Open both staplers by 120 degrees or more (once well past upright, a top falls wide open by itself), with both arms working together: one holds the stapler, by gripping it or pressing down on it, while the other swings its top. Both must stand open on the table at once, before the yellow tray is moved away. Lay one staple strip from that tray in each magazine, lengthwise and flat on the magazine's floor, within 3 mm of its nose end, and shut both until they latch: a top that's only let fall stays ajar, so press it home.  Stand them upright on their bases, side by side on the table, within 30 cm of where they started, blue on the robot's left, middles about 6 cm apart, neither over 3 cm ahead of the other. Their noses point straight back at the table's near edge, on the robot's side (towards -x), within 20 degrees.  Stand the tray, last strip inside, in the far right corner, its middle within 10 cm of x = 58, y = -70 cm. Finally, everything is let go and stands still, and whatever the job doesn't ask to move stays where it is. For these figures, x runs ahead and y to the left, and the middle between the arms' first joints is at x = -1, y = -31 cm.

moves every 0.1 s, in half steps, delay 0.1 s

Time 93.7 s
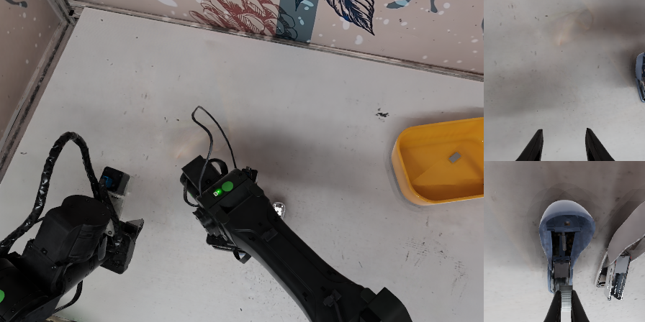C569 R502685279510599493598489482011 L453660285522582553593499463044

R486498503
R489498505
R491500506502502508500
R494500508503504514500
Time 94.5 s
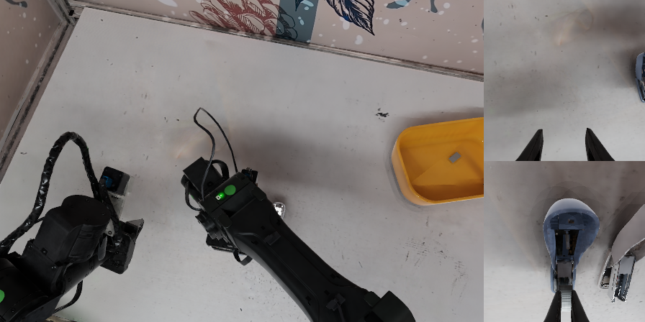C569 R501685279506600495598494481011 L453660285522582553593499463044

R495502505498504511500
R493502506500502508500
R495502505500502508500
R495502505500502508500
R495502505499502506500
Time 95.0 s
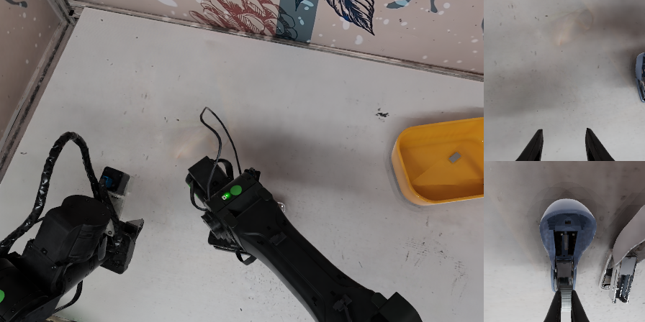C569 R501685279503600495598496479011 L453660285522582553593499463044

R495502505499502506500
R495502505499502506500
R495502505
R495502505
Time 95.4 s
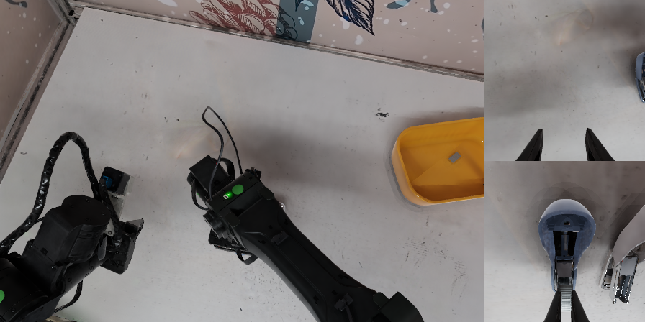C569 R501685279502600494598497479011 L453660285522582553593499463044

R495502505
R495502505
R499500504498498492500
R500498502498494482500
R500498502496494482500
R504498501499496486500
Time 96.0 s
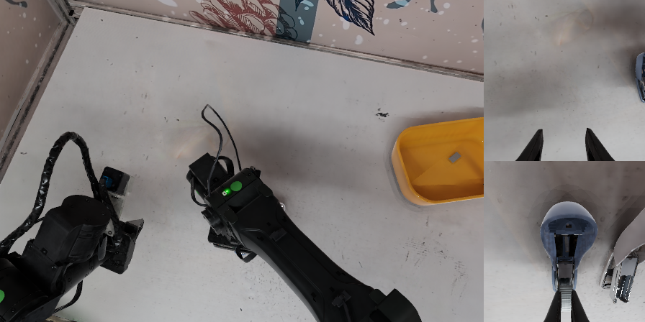C569 R500685280503600493598496479011 L453660285522582553593499463044

R505492497499496488500
R505490497500496490500
R505490497500496490500
R503490497500496492500
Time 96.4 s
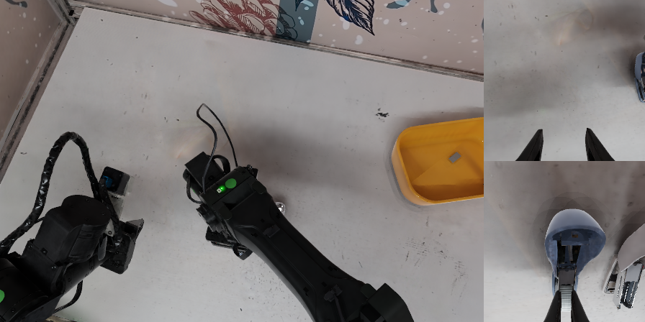C569 R500686280505600493598493480011 L453660285522582553593499463044

R502490498501498494500
R498490500
R496492501
R495496503
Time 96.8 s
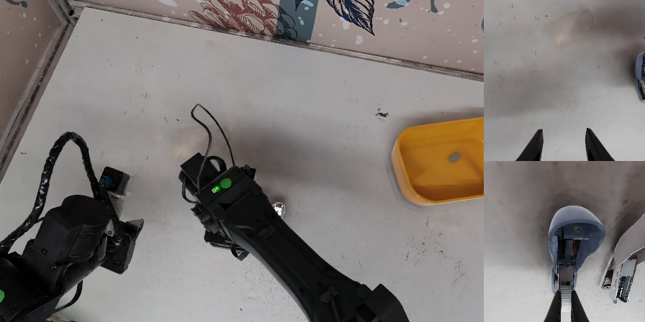C569 R500685280508599493598490481011 L453660285522582553593499463044

R494498501
R495498503
R497500505504502507500
R497500507505504513500
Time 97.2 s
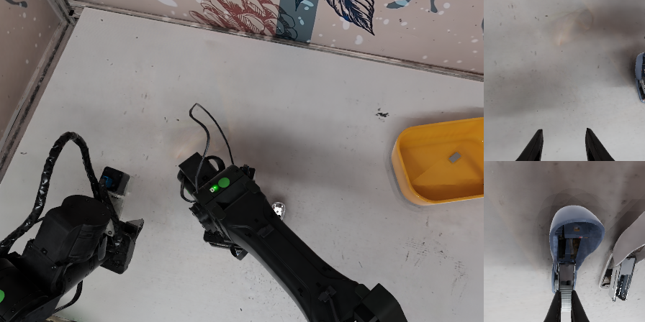C569 R500685280509599492598489481011 L453660285522582553593499463044

R499500506506506517500
R497494507507508523500
R495494505505508521500
R495492505502506518500
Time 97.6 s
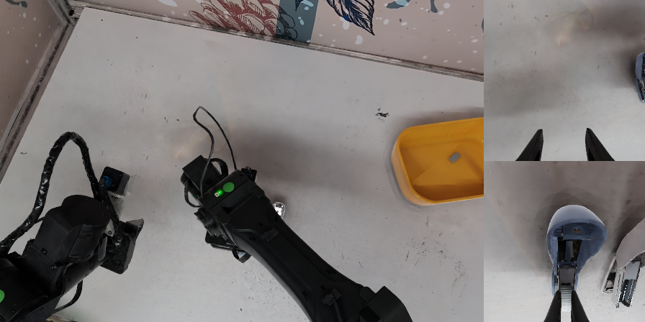C569 R500686280505600495598494480011 L453660285522582553593499463044

R495492505501504512500
R498492502500504510500
R498492502502504510500
R498492502502504510500
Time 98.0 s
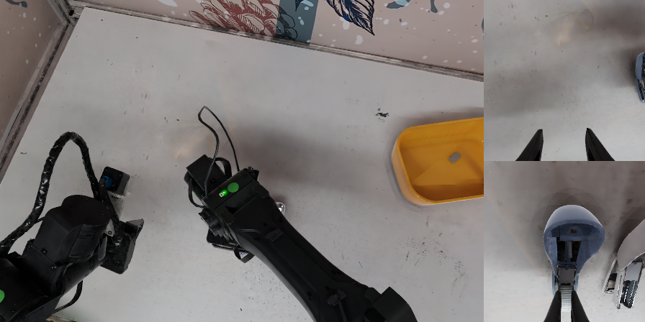C569 R500686280503600494598495479011 L453660285522582553593499463044

R497492503502504508500
R498492502
R498492502
R498492502
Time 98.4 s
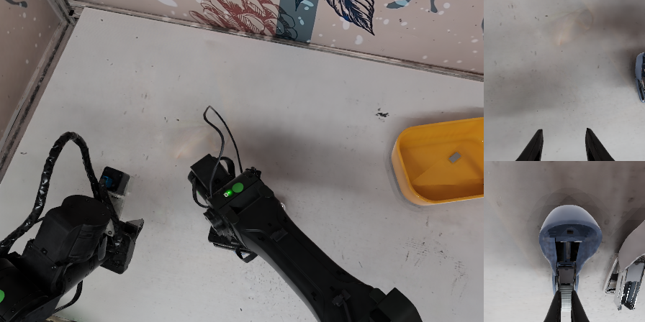C569 R500686280500600494597498477011 L453660285522582553593499463044

R498492502
R498494502
R498494502
R498494502
R498494502
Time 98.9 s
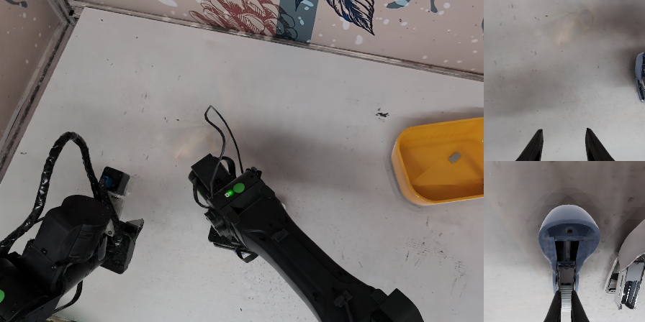C569 R500686280500600494597499477011 L453660285522582553593499463044

R498496502
hold
hold
R500498502500498500514
R500498502500498500508
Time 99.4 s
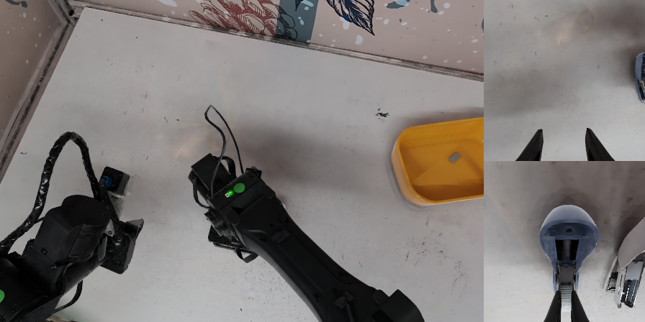C569 R500686280500600494597499477013 L453660285522582553593499463044

hold
hold
hold
hold
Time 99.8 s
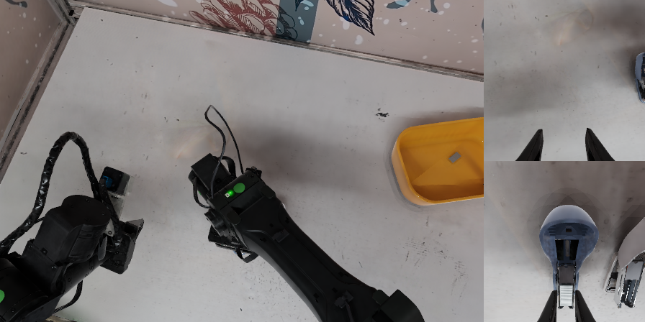C569 R500686280500600494597499477019 L453660285522582553593499463044

hold
R500482502
R500466502
R500438502500500500504
R502420498
R514410497500502500508
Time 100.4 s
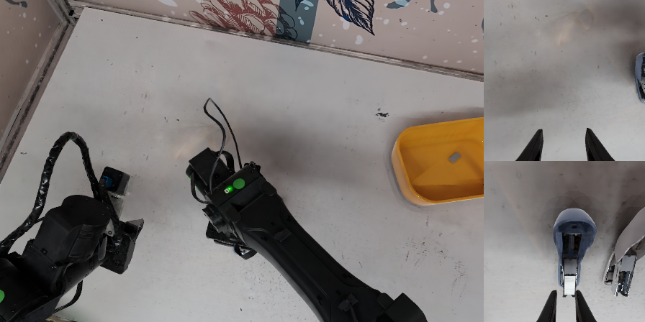C569 R499680281499600495597500477021 L453660285522582553593499463044

R528412496502504498506
R556432504503510495500
R577452514506514492500
R571474515506512492500
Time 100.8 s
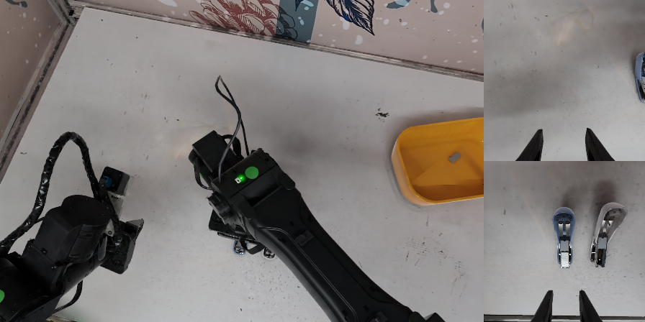C569 R504666283497600499596503473028 L453660285522582553593499463044

R576494518508512490500
R578508519510512488500
R584514526512514489500
R590510537516516490500 L528506506493498504500
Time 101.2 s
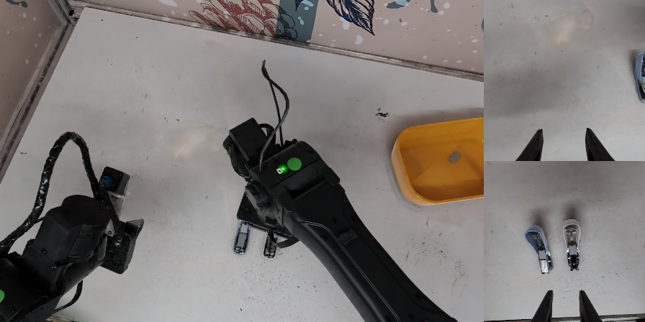C569 R517664286501600502594500465028 L453660285522582553593499463044

R589504541520516489500 L556514512485496505500
R585502542520516489500 L578514519479494507500
R556504530517510492500 L559508515485492505500
R556508530514510491500 L552504513486490503500
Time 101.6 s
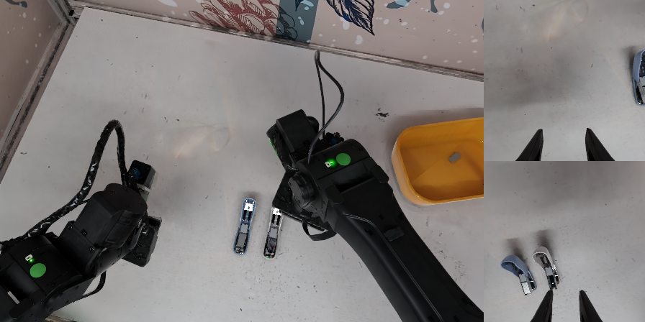C569 R529663290504600509590500457028 L461664287518588545593500463044

R565508533514510491500 L558498512484488504500
R582508537516514488500 L575508516479490507500
R566506528514510491500 L553510509483492508500
R564504529514510489500 L548512502481492508500
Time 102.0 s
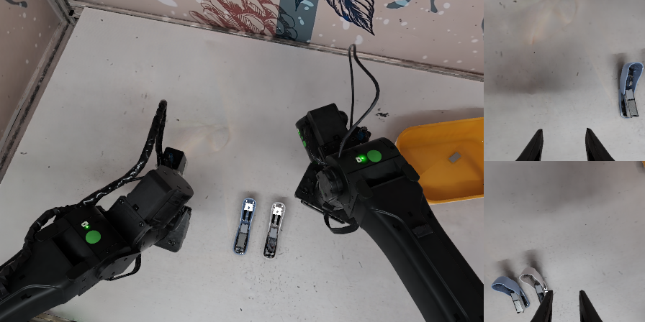C569 R541663295508599515586500449028 L473666291514592537594499467044

R565504533516510488500 L551512501477492509500
R578506536516514488500 L573516506474492510500
R564506529512512489500 L552516496477494507500
R566504530514512489500 L547518489475494508500
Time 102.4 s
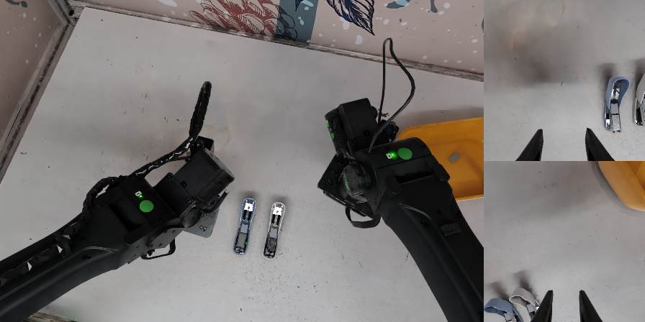C569 R549663299512598519583501444028 L482668294510595531595499470044

R567502532515512486500 L549516489471494509500
R580504535515514486500 L571518496469494509500
R564504529511512487500 L551520489474496510500
R568504530513512487500 L543522480472496512500
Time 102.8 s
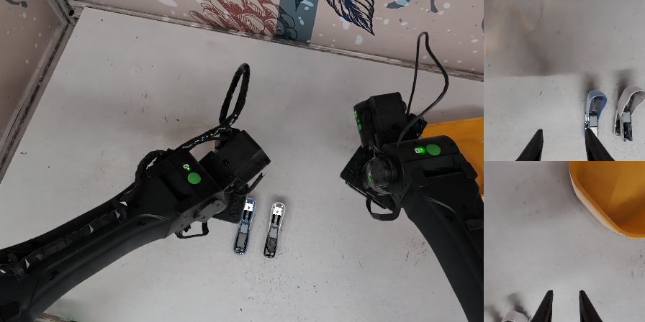C569 R560662303517596523579501438028 L493670297508597522596498473044

R569504532513512487500 L545520480468494513500
R582504537515514484500 L565522489466494512500
R566506530511512487500 L543522480472496510500
R567508532511512485500 L507518468476498512500
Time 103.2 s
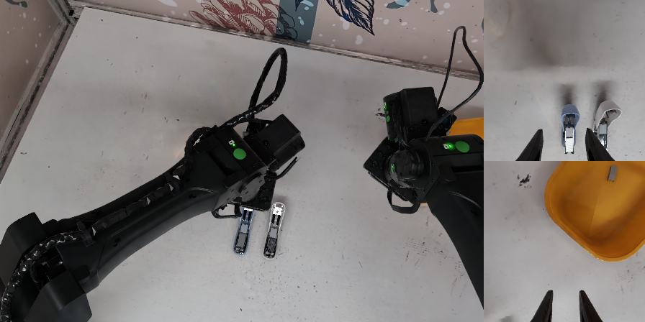C569 R570661306523594527574501433028 L504673300507599512597496476044

R568510536511512485500 L483508461482498512500
R581510543513516483500 L485500469488500509500
R568514538509514486500 L492498475491500506500
R569516544509512486500 L495498479491500506500
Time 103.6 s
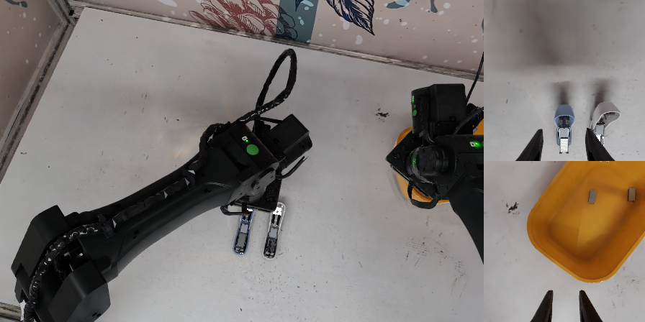C569 R583660309530591529568501427028 L504674298504600506597498477044

R570518548511512485500 L496498482493500506500
R582518553511514483500 L497500488
R594524553511514483500 L496508493
R596532552509512486500 L495510497
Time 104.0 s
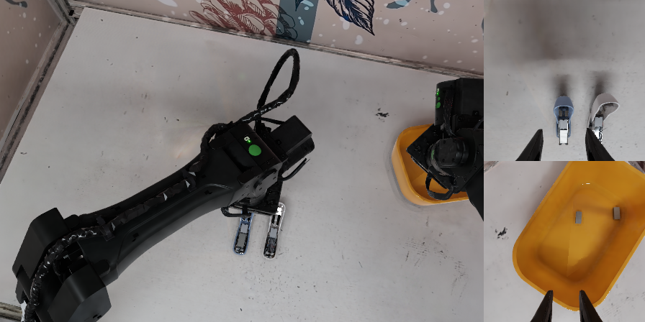C569 R591661313535589530564501423028 L504673296502600504597499477044

R582536545508508488500 L498508498
R578546546504504491500 L500504500
R574554545503500493500
R561552544503498495500
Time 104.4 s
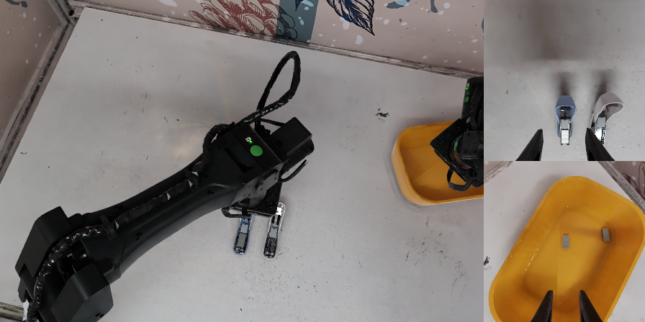C569 R604665316539587529560500420028 L504674296501600503597500477044

R548560539
R531560538502496500500
R521560540
R514550536502498502500
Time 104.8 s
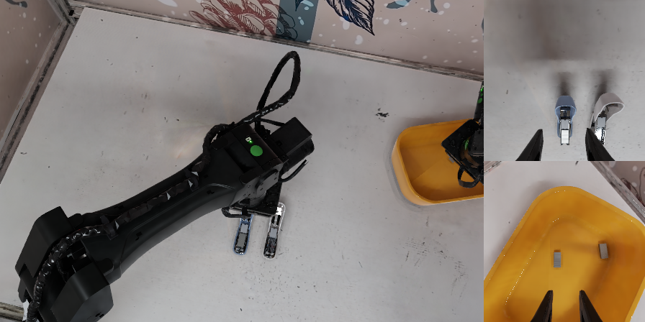C569 R612671319540588528560498420028 L504674296501600503597500477044

R509548533
R507542531505498503500
R507544529
R506544527
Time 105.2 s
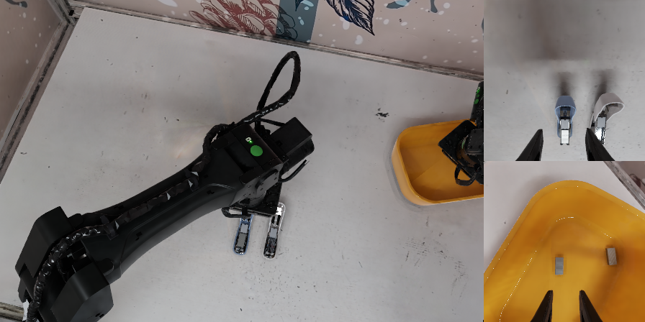C569 R612675320538588528561499421028 L504674296501600503597500477044

R508546525502500502500
R505546523
R505546523
R507542523
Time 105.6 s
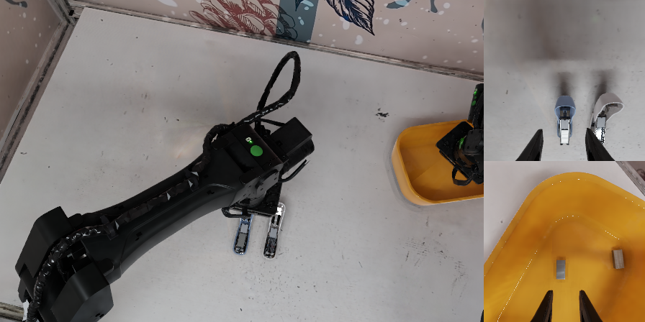C569 R613679321537589527561499421028 L504674296501600503597499477044

R507534521
R507530521
R504528520
R504528518
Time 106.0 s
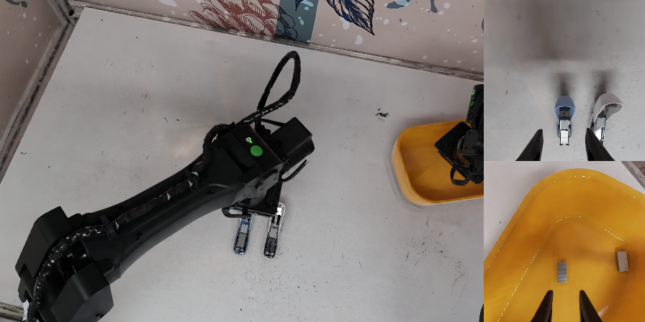C569 R613680322537589527561499421028 L504674296501600503597499477044

R504528518
R504530518
R504526516
R502514510
R502500508
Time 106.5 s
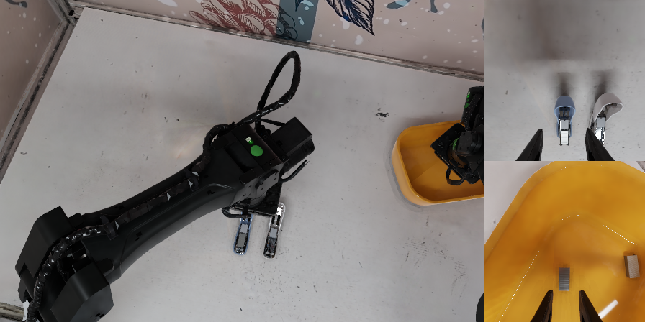C569 R613684323537589527561499421028 L504674296501600503597499477044

R501492506
R501492504
R500496500
hold
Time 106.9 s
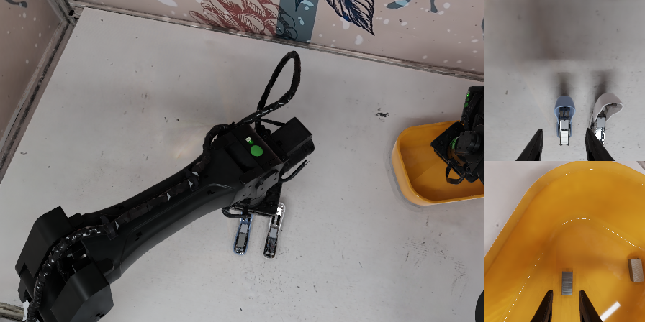C569 R613684324537588529561500421028 L504674296501600503597499477044

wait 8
R503512497498502500500 L500520498494500501500
R503520497 L502536498488500503500
R505524497498504502500 L501544496486502503500
R505526497 L501544496484502504500
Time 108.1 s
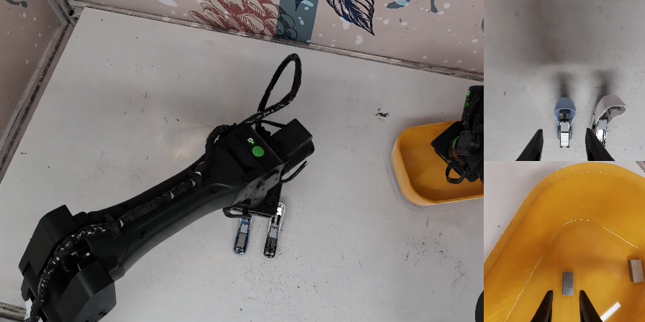C569 R614684324537588529561500421028 L504677295500600501597500477044

R503530497 L503532497485502499500
R502530500 L504522499487502499500
R500532500 L504514501489500496500
R500530498 L503512505491500496500
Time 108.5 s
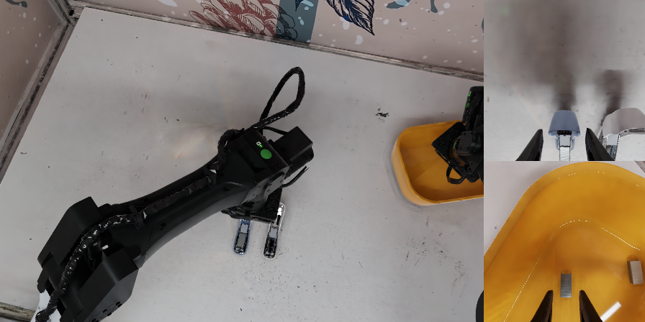C569 R614684324537588529560500420028 L503684293496600495597502476044

R500528498 L504508507491500496500
R500532498 L504502507493500497500
R500540498 L504498509
R499540496 L501494506
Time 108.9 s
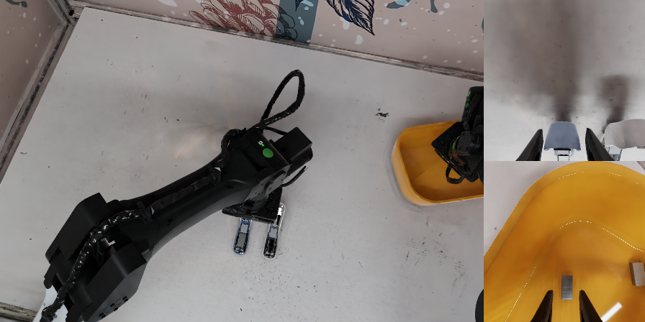C569 R614685325538588529560501420028 L504686293496600492597502476044

R499538494 L499492506
R498534490 L497492505
R498532490 L497492505
R498532490 L497494505
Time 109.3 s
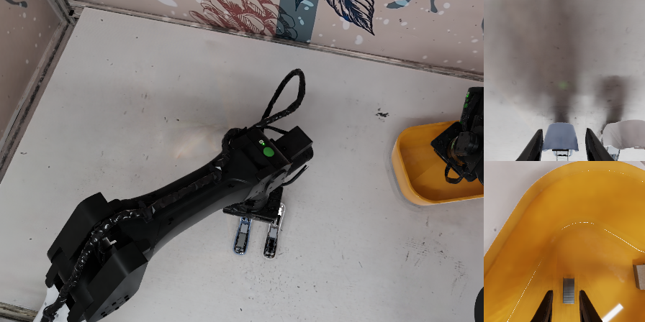C569 R614686325538588530560501420028 L504686294497600492597501476044

R498532490 L498498502
R498530490
R499520494
R500508498
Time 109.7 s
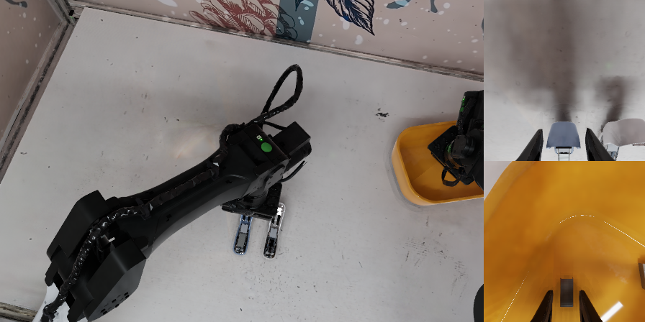C569 R614689324537588528560500420028 L504685294497599490597500476044

R500504498
R500504498
R500504498
R500504498
R500504498
R500504498
R500504498
R500504498
R500504498
R500504498
R500504498498500498494 L500498500500500500491
R500504498498500498494 L500498500500500500491
R499504496498500498488 L500500500500500500482
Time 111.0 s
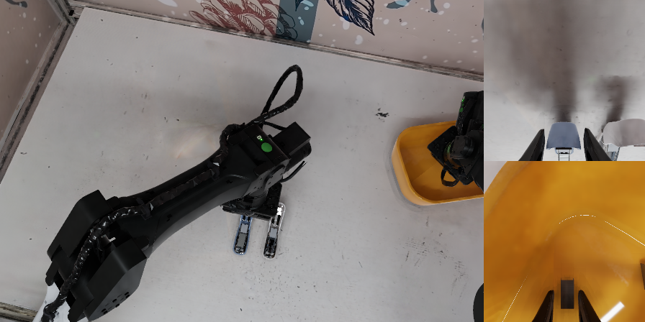C569 R614689325537588529559501420024 L504685294497599490597500476038

R499504496496500499488 L500500500500500500482
R501504494496500499490 L500500500500500500482
R501504494496500499492 L500500500500500500484
R498504492496500499493 L500500500500500500491
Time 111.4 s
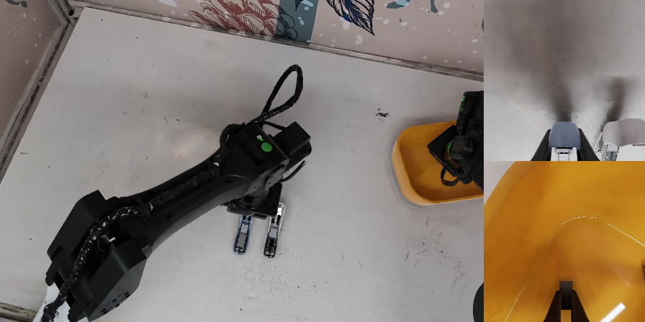C569 R614689325537588529559502420011 L504685294498599490597500476025

R499504494496500499495 L500500500500500500491
R501504494496500501495 L500500500500500500491
R498476492496500499504 L500492498516500496490
R498448492 L499484496531500491490
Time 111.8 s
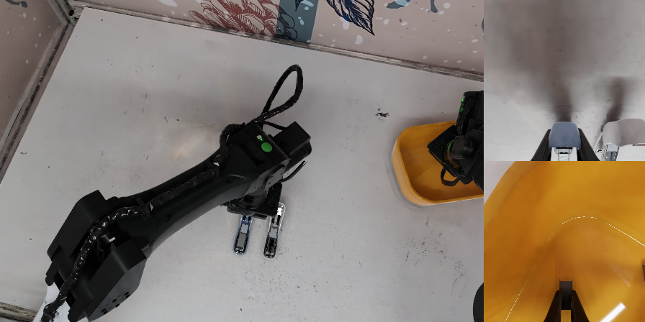C569 R614689325537588529559501420011 L504685294498599490597500476025

R498420492500500498500 L497482497544500488490
R498392500507500494500 L502480498552498486490
R501392514515500493500 L512480510544498486490
R499364521524500488500 L514478515548496485490
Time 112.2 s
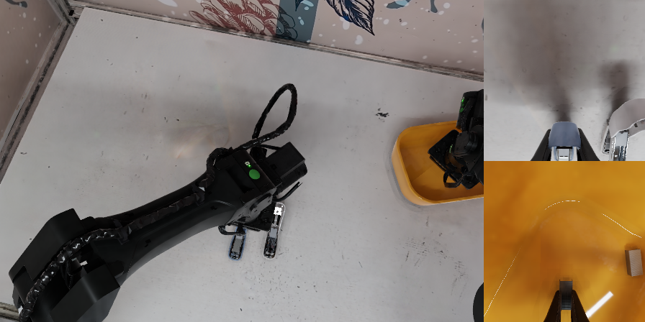C569 R614688319536591518559493420011 L502684291501600508597501474025

R495338522530500487500 L512478518551494482490
R495342526532500487500 L510478518544494484490
R495360532532498489500 L513482520530494489490
R498386535531498491500 L511484522521494491490
